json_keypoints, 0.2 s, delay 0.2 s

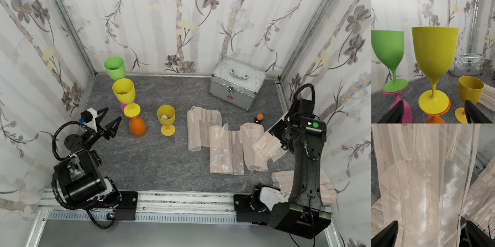R 196 -374 227, 32 -21 -92, -72 -69 -9, 80. L 286 308 237, 80 -59 11, -59 -81 2, 74. Camera -190 9 951, 53 0 -85, 2 -100 1
{"right": {"points": [157.5, -348.2, 337.4, 231.6, -339.1, 231.1, 160.3, -408.1, 222.2]}, "left": {"points": [190.1, 378.2, 223.7, 258.3, 269.8, 238.1, 314.3, 345.8, 235.7]}}

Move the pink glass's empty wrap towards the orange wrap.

{"right": {"points": [150.1, -317.4, 330.4, 206.6, -304.1, 221.3, 180.7, -356.8, 217.4]}, "left": {"points": [190.1, 378.2, 223.6, 258.5, 269.8, 238.0, 314.3, 345.7, 235.7]}}
